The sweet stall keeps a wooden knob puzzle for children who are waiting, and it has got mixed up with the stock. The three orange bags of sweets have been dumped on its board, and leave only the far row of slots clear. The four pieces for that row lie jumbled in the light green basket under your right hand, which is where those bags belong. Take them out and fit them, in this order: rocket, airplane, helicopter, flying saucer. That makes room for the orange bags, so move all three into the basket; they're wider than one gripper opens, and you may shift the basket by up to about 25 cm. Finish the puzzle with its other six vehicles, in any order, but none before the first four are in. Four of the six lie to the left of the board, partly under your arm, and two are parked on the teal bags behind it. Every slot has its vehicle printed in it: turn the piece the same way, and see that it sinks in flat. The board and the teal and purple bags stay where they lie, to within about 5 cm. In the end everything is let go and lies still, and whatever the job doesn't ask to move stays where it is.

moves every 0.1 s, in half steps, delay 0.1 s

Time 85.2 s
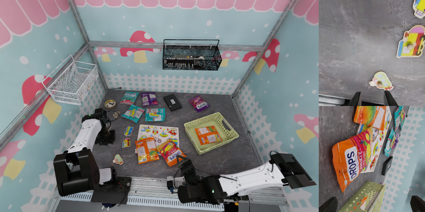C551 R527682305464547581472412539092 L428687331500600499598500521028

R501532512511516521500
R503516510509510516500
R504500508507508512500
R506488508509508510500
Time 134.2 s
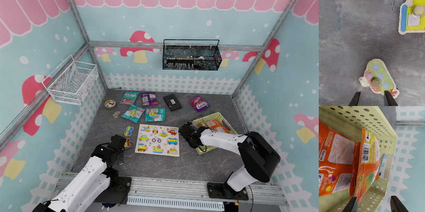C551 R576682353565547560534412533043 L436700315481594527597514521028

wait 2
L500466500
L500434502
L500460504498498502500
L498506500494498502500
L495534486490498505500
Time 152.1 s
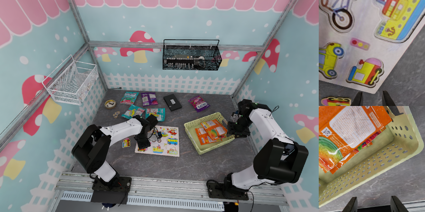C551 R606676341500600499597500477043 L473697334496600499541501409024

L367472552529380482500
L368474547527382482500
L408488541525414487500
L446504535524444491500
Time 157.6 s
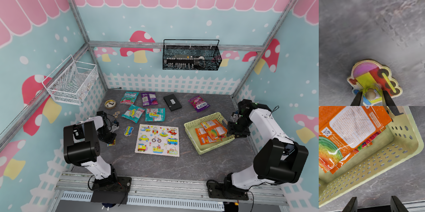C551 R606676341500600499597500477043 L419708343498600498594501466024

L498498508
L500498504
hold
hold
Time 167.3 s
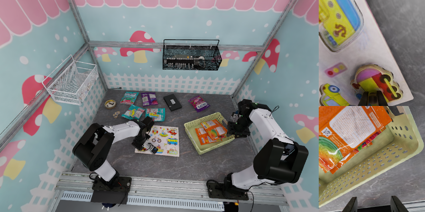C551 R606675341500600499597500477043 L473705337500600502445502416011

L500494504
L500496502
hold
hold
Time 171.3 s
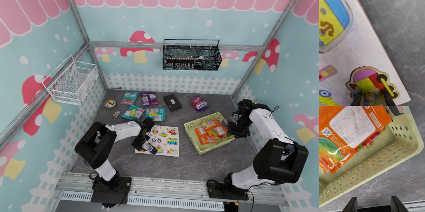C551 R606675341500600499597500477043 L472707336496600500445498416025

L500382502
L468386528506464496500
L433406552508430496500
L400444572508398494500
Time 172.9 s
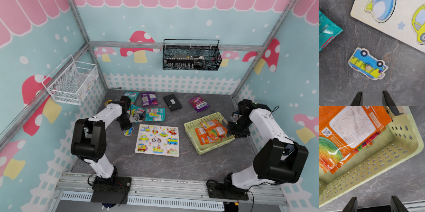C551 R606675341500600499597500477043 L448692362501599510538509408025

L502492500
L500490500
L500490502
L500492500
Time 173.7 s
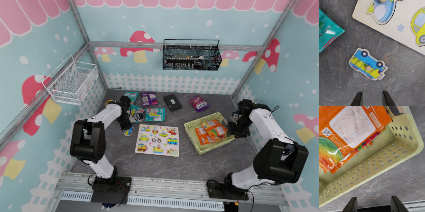C551 R606675341500600499597500477043 L448691362501599512539510409025

hold
L494506506500498502500
L489510513502496502500
L483528517498496504500
L481548519496496504500
L485572515488496507500
L488586509482498507500
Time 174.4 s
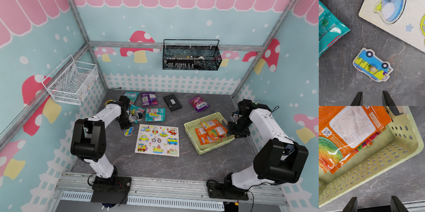C551 R606675341500600499597500477043 L447693364501599512541511410025

L490578507484500507500
L492564504486500505500
L492546504490500505500
L492534502492500504500
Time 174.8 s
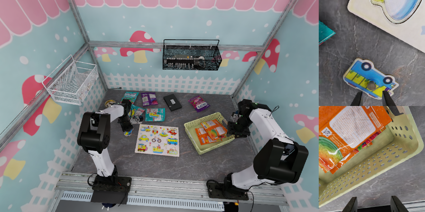C551 R606675341500600499597500477043 L446704365500600504542504409025

L494524502494500504500
L494516502
L494514500
L494514500
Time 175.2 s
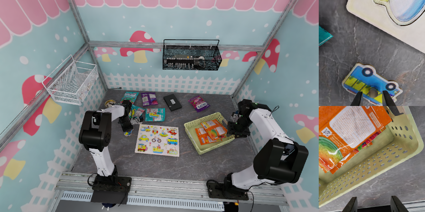C551 R606675341500600499597500477043 L446706365500600504542504409025

L494514500
L494512500
L496504504
L498498506
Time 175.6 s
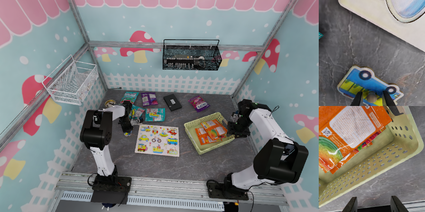C551 R606675341500600499597500477043 L446708365498600501542502409025

L498498506
hold
hold
hold
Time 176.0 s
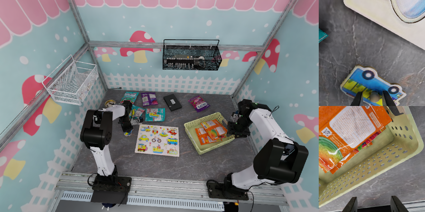C551 R606675341500600499597500477043 L446707366498600502542503409025

hold
L500502498
L500506496498500500500
L500506496
L500506496
L500504496498500500495
L500504496498500500495
L500504496498500500492
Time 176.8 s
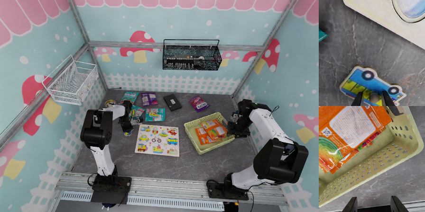C551 R606675341500600499597500477043 L445708365498600502542503409022

L500504498498500500492
L500504498500500500492
L500504500500500500494
L502504498500500500495
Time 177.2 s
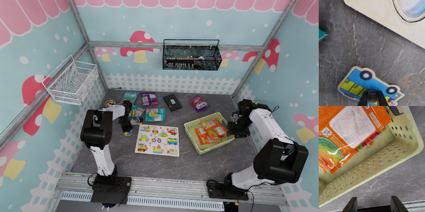C551 R606675341500600499597500477043 L445708366498600502542502409012

L502504496498500500495
L502504496498500500495
L502504496498500500506
L502482496
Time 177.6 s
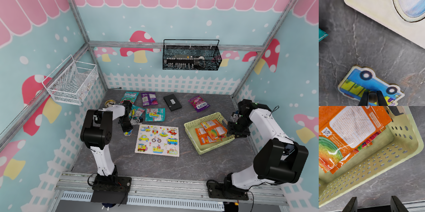C551 R606675341500600499597500477043 L445708366498600502542502409011

L502460498
L526442493498514500500
L549424489500526500500
L595436479502552498500
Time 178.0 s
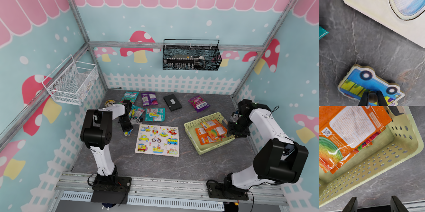C551 R606675341500600499597500477043 L446706365497600499541501409011

L630450469502572498500
L648464464502584496500
L652472465502588496500
L651476470504588496500
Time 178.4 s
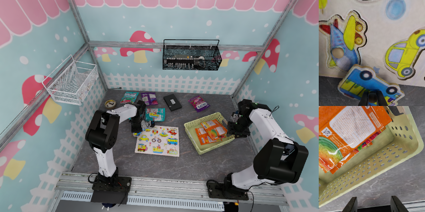C551 R606675341500600499597500477043 L467702360497600499505500400011

L653484469502588496500
L652490465500588496500
L650490466498588496500
L650488464498590496500
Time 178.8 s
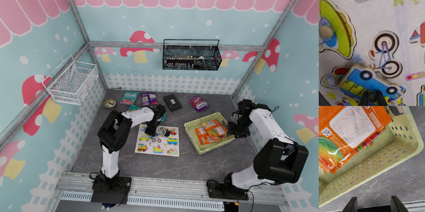C551 R606675341500600499597500477043 L492702355498600502460501408011

L650486462498590496500
L630492463498580498500
L608496464496572498500
L561506475496546500500
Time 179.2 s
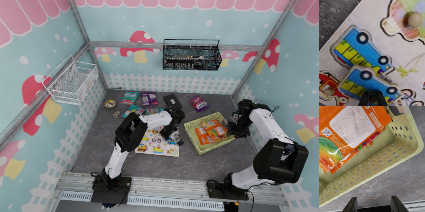C551 R606675341500600499597500477043 L517703351501600503425502434011

L525510483496528500500
L503502490496514500500
L502494494496508498500
L502492494496506498500
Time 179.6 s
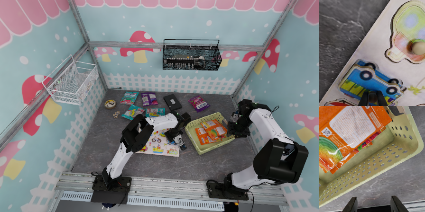C551 R606675341500600499597500477043 L522706349500600502416501446011

L502492494
L502490494
L502490494
L502490496
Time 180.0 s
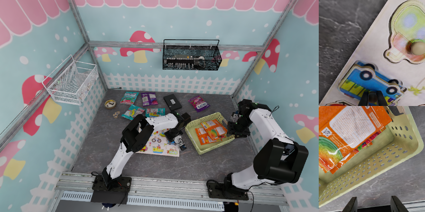C551 R606675341500600499597500477043 L522706349500600501415501447011

L502490496
L500490498
L502490500
L502490502
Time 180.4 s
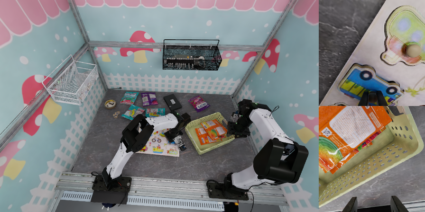C551 R606675341500600499597500477043 L522706348500600499415500448011

L502492504
L502492504
L502494504
L502494504
L500494502
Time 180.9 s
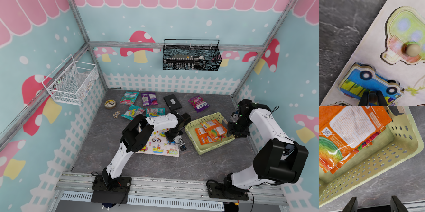C551 R606675341500600499597500477043 L522706348500600500415500448011

L500496502
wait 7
L500498498
L500498498500498498500
hold
L500504496
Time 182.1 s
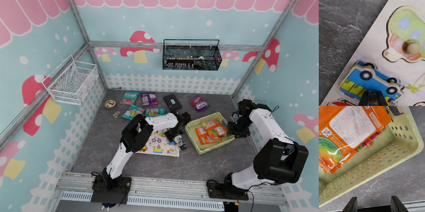C551 R606675341500600499597500477043 L522705348501600500415501448011

L498506496
L498508496
L500506496
hold
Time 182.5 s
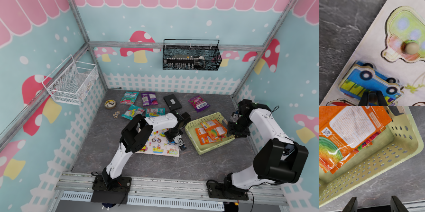C551 R606675341500600499597500477043 L522705348501600500415501448011

hold
hold
hold
hold
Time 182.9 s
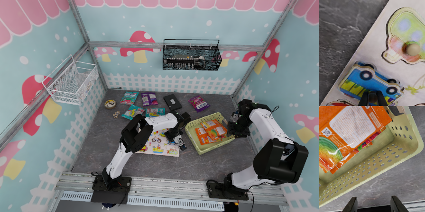C551 R606675341500600499597500477043 L522705348502600500415501447011

L498504498500498502500
L498506498
L498510498498500504500
L498512498
L498514498
L498516498498500504500
L496516498
L496516498
L496516498
L496516498
L496516498
L496514498
L498514498
L498514498
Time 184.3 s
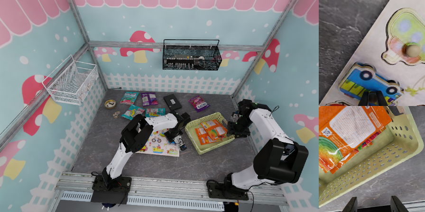C551 R606675341500600499597500477043 L522706347501600500416501446011

L498510498
hold
hold
hold
L500502500500500502514
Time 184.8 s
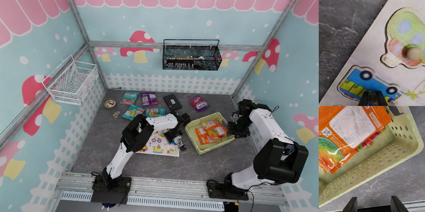C551 R606675341500600499597500477043 L522707347500600499416499446011

L498502500500500502514
L498500502500500502510
hold
hold
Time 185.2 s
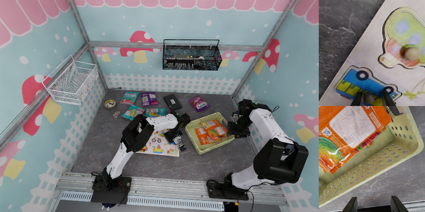C551 R606675341500600499597500477043 L521707347499600498416498446025

L504500502
L502476502
L502450502
L500418502
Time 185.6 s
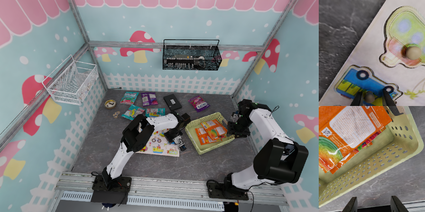C551 R606675341500600499597500477043 L522706348499600499416498446025

L496394500
L472408528504464496500
L447428555508430492500
L426446580509398487500
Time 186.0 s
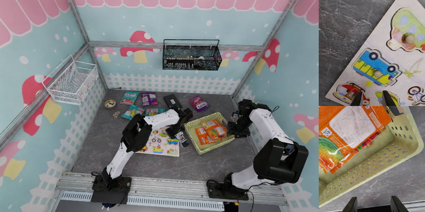C551 R606675341500600499597500477043 L522697351500600500422500437025

L421452599513384483500
L432454602515378477500
L442454601517378473500
L446454603516376469500
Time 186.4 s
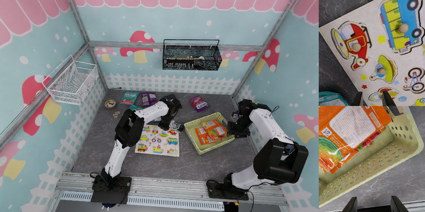C551 R606675341500600499597500477043 L509695366502600504464505407025

L446452605516376465500
L446450607514376461500
L448448609514376459500
L454446609512380455500
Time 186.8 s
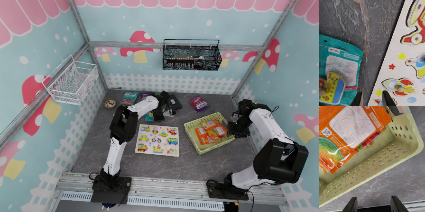C551 R606675341500600499597500477043 L496694383507599513533510406025

L458446611511382453500
L477472585510410459500
L489504557506438470500
L506512528503466480500
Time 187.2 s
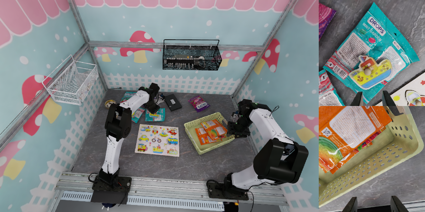C551 R606675341500600499597500477043 L489690396513596523573506432025

L511506513503484486500
L513496509503492490500
L510490507506498492500
L510488507506500494500
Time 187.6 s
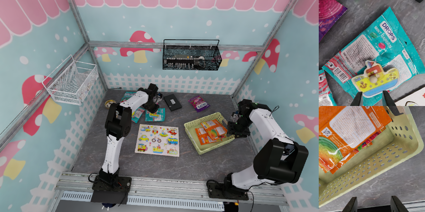C551 R606675341500600499597500477043 L489692398515596524580502440025

L508490506506500494500
L506490504504500496500
L504490502
L502486504
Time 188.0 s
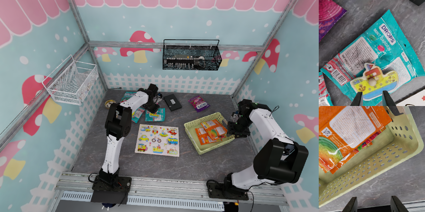C551 R606675341500600499597500477043 L490693398516596524581501441025

L502486504
L500488502
L502488502
L500488502
L500488502
L500488502
L500488502
L500500504500498500500
L500514504498496502500
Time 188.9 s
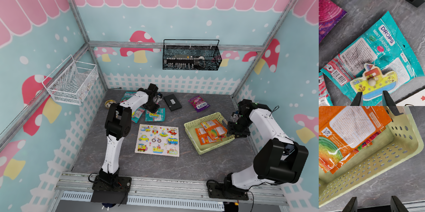C551 R606675341500600499597500477043 L490692398517595525581501441025

L500528506496494502500
L500540506494494504500
L500546506492496504500
L500552506492496506500
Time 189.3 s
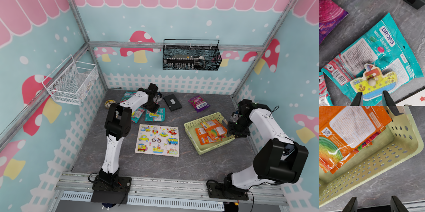C551 R606675341500600499597500477043 L490692399517595525582501442025

L498554502490498507500
L498552500490498507500
L498544500492498506500
L498538500494498506500
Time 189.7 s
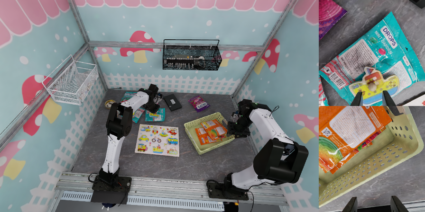C551 R606675341500600499597500477043 L490695399516596524582500443025

L498538500494500506500
L498538500494500506500
L498538500494500506500
L498534498494500504500
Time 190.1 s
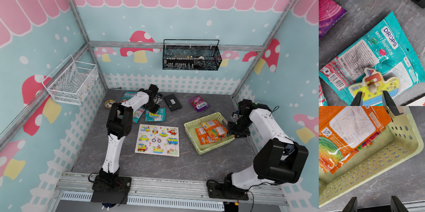C551 R606675341500600499597500477043 L490697399516596523582500443025

L498520498
L500506500
hold
hold
